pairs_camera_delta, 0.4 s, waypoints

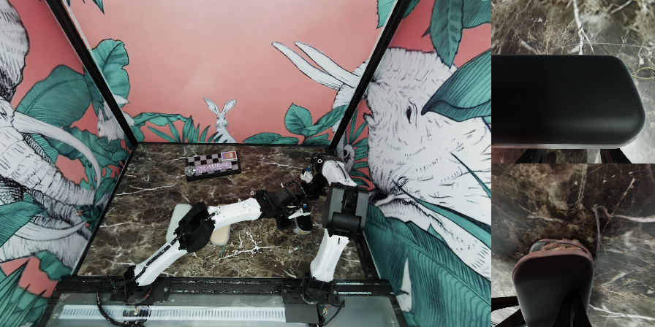R 266 161 935, -22 65 73, 97 9 21, 3. L 200 249 903, 60 46 66, 8 78 -62, 50. Camera 889, 1 -63 -77

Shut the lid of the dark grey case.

R: position x=-17 y=+1 z=+5 rotation rx=+2.4 ry=+0.8 rz=+0.2 grip=-1 | L: position x=-64 y=-27 z=-36 rotation rx=-0.5 ry=-1.2 rz=+0.9 grip=+1
